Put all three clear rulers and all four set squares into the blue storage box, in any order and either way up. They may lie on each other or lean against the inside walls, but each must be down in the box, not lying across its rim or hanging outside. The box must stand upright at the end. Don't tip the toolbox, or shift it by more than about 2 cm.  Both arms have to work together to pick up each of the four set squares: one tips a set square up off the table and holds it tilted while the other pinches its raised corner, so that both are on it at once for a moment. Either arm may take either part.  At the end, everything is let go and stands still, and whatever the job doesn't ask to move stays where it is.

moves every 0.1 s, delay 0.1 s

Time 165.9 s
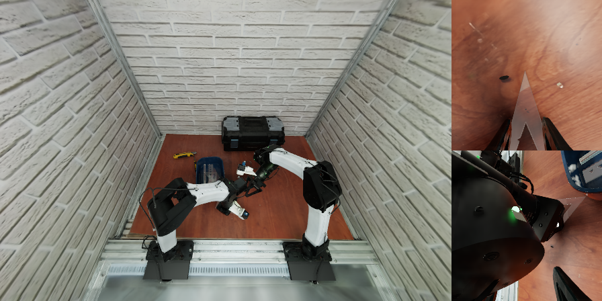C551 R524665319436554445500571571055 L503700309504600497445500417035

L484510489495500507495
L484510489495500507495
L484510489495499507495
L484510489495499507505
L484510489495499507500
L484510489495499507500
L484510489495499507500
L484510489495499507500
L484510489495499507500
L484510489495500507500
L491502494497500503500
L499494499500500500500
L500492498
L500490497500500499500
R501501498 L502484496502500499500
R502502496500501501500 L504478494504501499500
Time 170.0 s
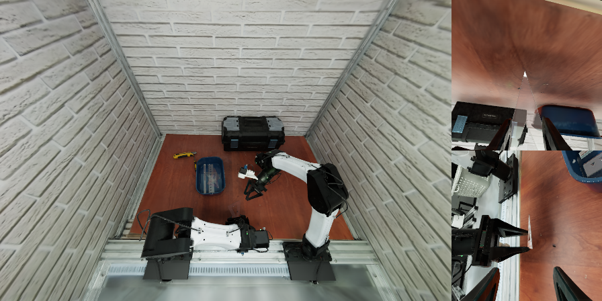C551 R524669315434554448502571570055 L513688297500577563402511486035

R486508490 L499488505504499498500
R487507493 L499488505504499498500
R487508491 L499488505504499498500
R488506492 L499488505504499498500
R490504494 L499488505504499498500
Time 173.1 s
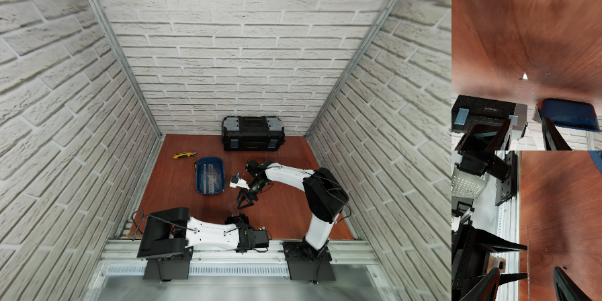C551 R515675308434554448502571570055 L512685298501575566402513487035

R500500500501500500490
R500500500500500500490
R500500500500500500490
R500500500500500500490
R500500500500500500490
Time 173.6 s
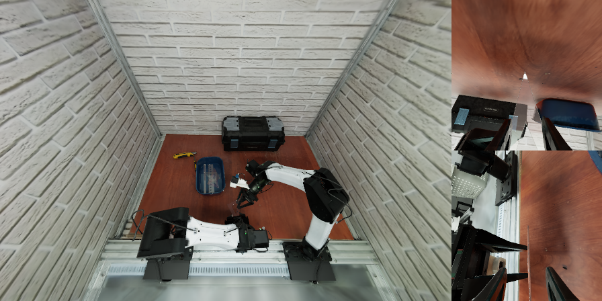C551 R515675308434554448502571571038 L512685298501575566402513487035

R500500500500500500490
R500500500500500500490
R500500500500500500490
R500500500500500500490
R500500500500500500490
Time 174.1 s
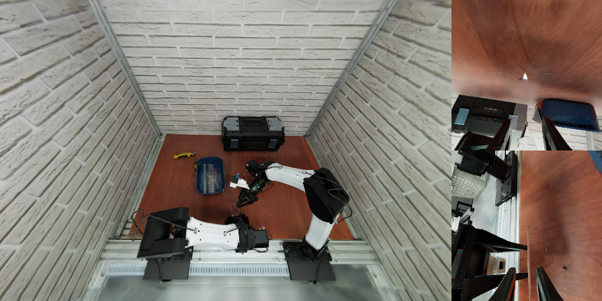C551 R515675308434554448502571571019 L512685298501575566402513487035

R500500500500500500492
R500500500500500500493
R500500500500500500495
R500500500500500500495
hold
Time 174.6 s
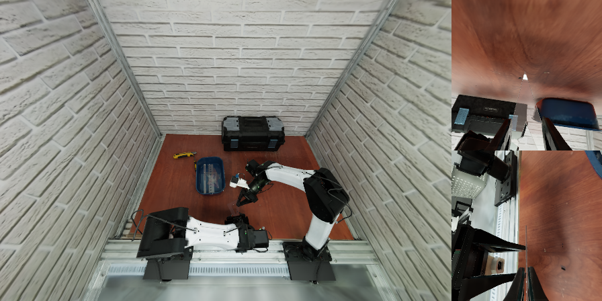C551 R515675308433554449502570572002 L512685299501575566402513487035

R501500498 L502501500
R501500498 L502501500
R501500498 L502501500
R501500498499500499505 L502501499
R501500498 L502501499
R501500498
R501500498
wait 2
L501500499500500499522
L501499499500500500522
L499493495500499500514
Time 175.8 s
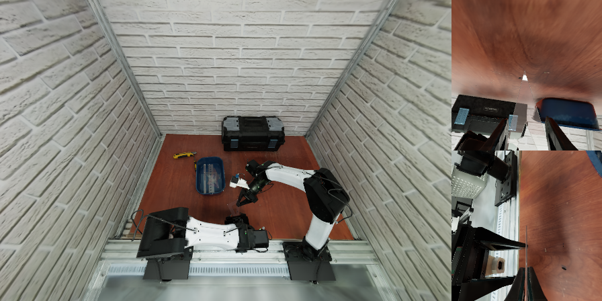C551 R515675308434554448502570571001 L512685299501575566402513487048

L498487491
L489480490500494498500
L482473492500490496500
L470474501501484494500
L461478508501480494500
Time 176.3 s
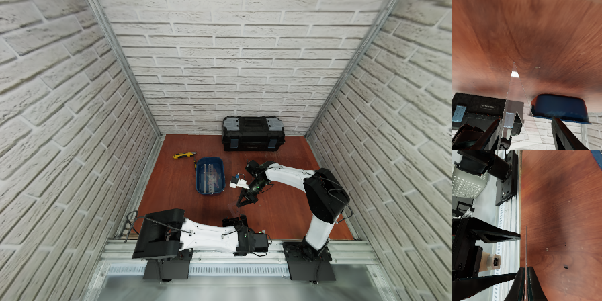C551 R515675307434554448502571571002 L509681296499575566402513483055

L463486510501482495500
R501497503 L457492514501481497500
R502494504 L453495516501479498500
R503492505 L456495515501480497500
R502486508504498500500 L456494515501480496500
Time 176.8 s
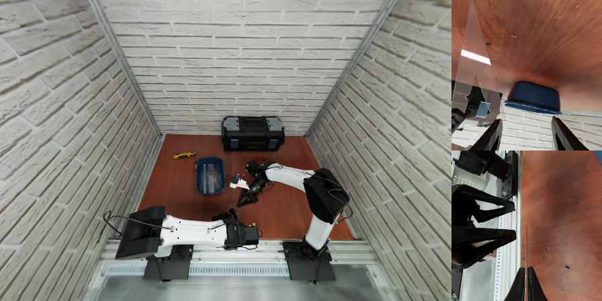C551 R515675307434554447503572570002 L496676300490575566409520463055

R500481511507496501500 L455494515501480496500
R500480513509496501500 L457495514500481496500
R499483513512494499500 L456495514500480497500
R498485513514492498500 L456496514500480496500
R496487514515492497500 L458497512499481497500
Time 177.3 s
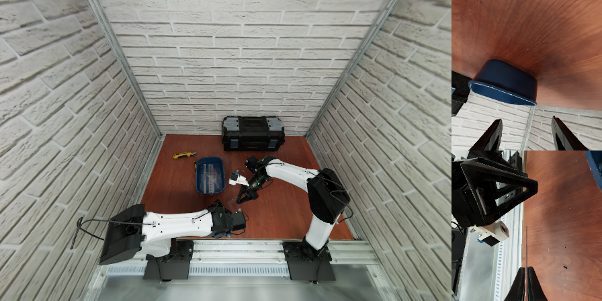C551 R514668310436556448499567574002 L481674307478575563423526442055

R494490514516490497500 L457497511499481497500
R493494511517489496500 L457497511499481496500
R492497510516489495500 L460498510499482496500
R492500512516489495500 L460498510498483496500
R491502514517489494500 L460498510498483496500
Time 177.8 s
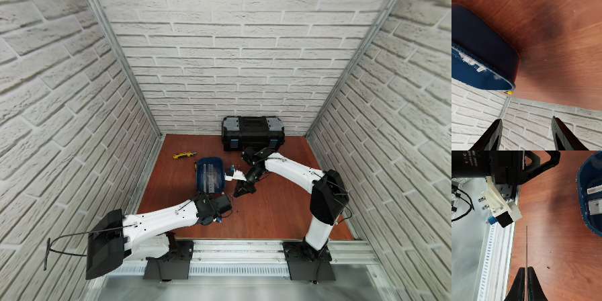C551 R511661314441566454490550586002 L464672313467575557442532425055

R492505514516489494500 L463499509498485497500
R491504515517489494500 L464499510498485496500
R491503516517489494500 L465499512498485496500
R492503516516490494500 L467499512498486495500
R491503516517489494500 L467498512499486495500
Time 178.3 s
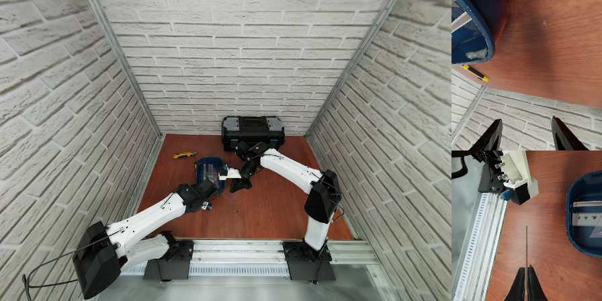C551 R506657318448576462481532593002 L448670318456577546464533412055

R491503516518489494500 L467497514499486494500
R491504515517489494500 L470497514500487494500
R491503516517489494500 L471495517501486494500
R491503518518489494500 L471492520502486493500
R491503518517490494500 L473491522503487493500
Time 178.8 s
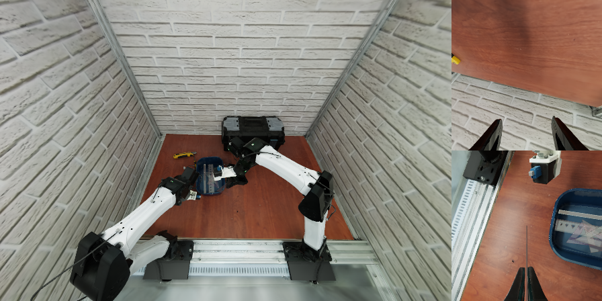C551 R501653322454584472469514594002 L432670321450580534487532406055

R491503518517489494500 L471493523502486493500
R490503518518489494500 L470494523502486493500
R490504518517490494500 L472494522502487493500
R489505519519489494500 L470493523503486493500
R488506521521488494500 L469493523503486493500
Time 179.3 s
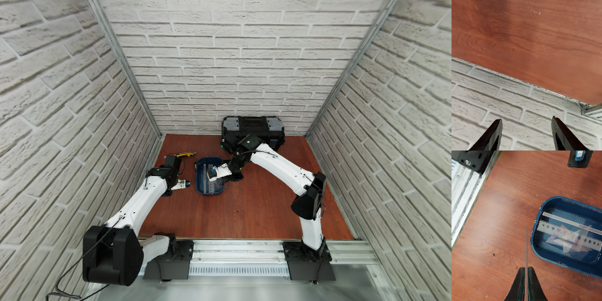C551 R497649326459590485458496591002 L418668327448582522511532406055

R490508519518490494500 L475494520503488494500
R488510521519489494500 L480495518503491495500
R486512524522488494500 L484496515503492495500
R482517526525486494500 L488497513502494496500
R479520528527485495500 L493498509502496497500
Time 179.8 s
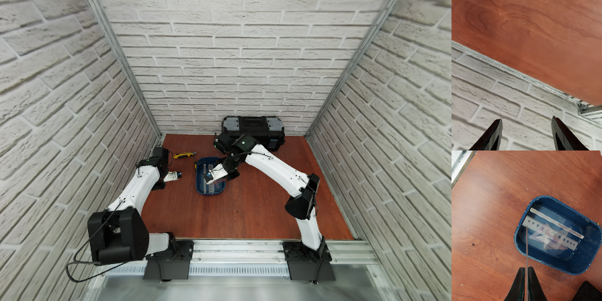C551 R493649329464593499445480581002 L408667332449584515527533410055

R477524531528485496500 L499498506502498497500
R477530533529485496500 L500498505502499497500
R476531534530485496500 L500498505502499498500
R474526534531485498500 L500498505502499498500
R472519535532485500500 L500498505
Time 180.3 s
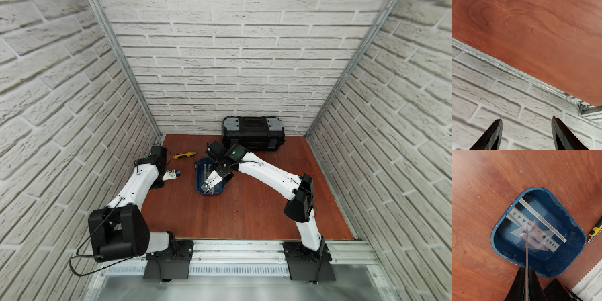C551 R488660334469594517429465561002 L407667333449585514529533410055

R471516536533485501500 L500498505
R473514535531486502500 L500498505
R473514533530487502500 L500498505
R477517529525490503500 L500498505
R480518525521493503500 L500499504
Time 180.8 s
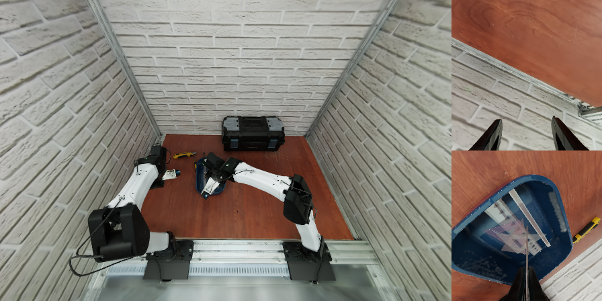C551 R482672341466588535418455535002 L407667334450585515529533410055

R484515521516496503500
R486514518512498503500
R488515515510500503500
R491519512507500502500
R493522510506501500500
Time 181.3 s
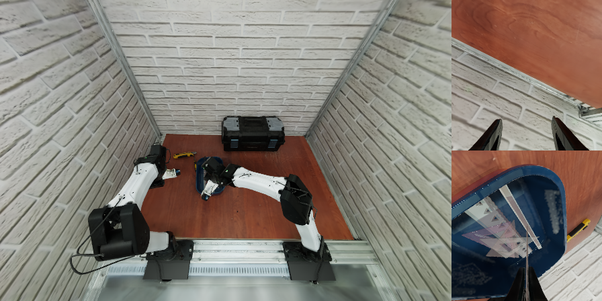C551 R479677344462582542418449525002 L408667334450585515530533411055

R493519510505501500500
R493518510505501500500
R495518509505501500500
R496520508505501499500
R496519508504501499500
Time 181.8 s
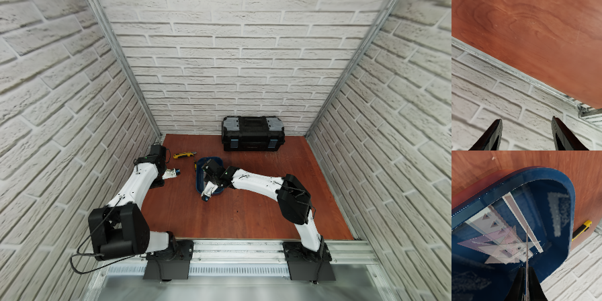C551 R478680344461581543418448524002 L407667334450585515530534411055

R496517508504501499500
R495515508504501499500
R496514508504501499500
R496514508504501499500
R497513508504501499500
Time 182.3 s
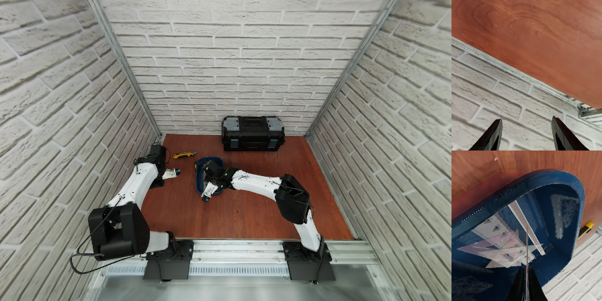C551 R478682344461581543418448524002 L407667334450585515530534411055

R497512507504501499500
R497512507504501499500
R497512507504501499500
R497511507504501499500
R497511507504501499500
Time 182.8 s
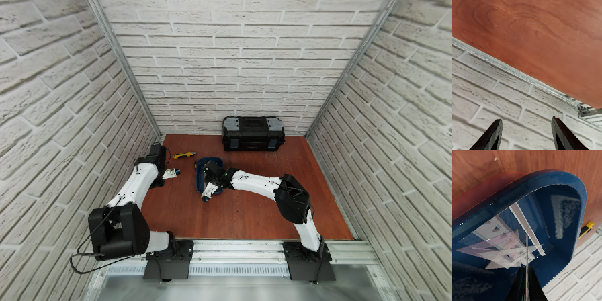C551 R478682344460581543418447524002 L407667334450585515530534411055

R497511507504501499500
R497511507504501499500
R497511507504501499500
R497511507504501499500
R497510507504501499500
R497510507504501499500
R497510507504501499500
R497510507504501499500
R497510507504501499500
R498510506503501499500
R499508504
R499503503
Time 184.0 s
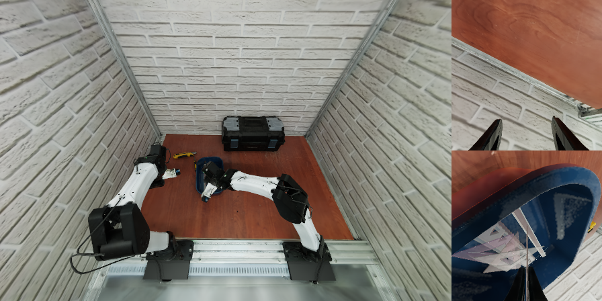C551 R478685346461580545418447523002 L407667334450585515530534411055

R499501502
hold
hold
R500501501500501499533
R500501501500501499533
R499500501500500500520
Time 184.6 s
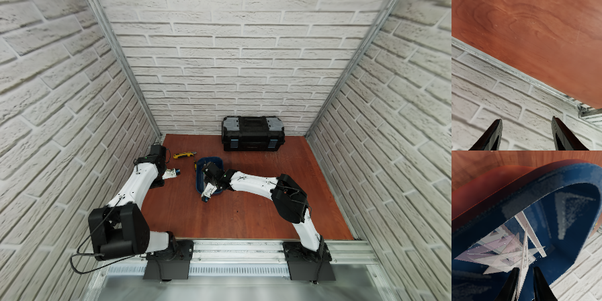C551 R478685346462580546418448523023 L407667334450585515530534411055

R499498501
R499498501
R499498501
R499498501
R499497501
